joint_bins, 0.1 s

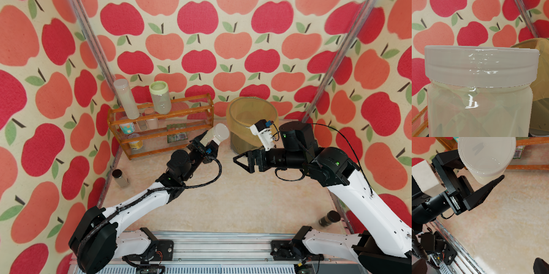R joints 40 69 90 -59 -16 23, 211 -61 379, 42 70 -57, 56 -70 -45, 95. L joints -40 71 43 33 -4 35, 330 49 332, 81 -57 10, -43 -70 -57, 63. Camera -134 72 883, 65 0 -76, 0 -100 0

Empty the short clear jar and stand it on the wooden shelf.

128 128 128 128 128 128 254 131 135 136 130 123 123 123
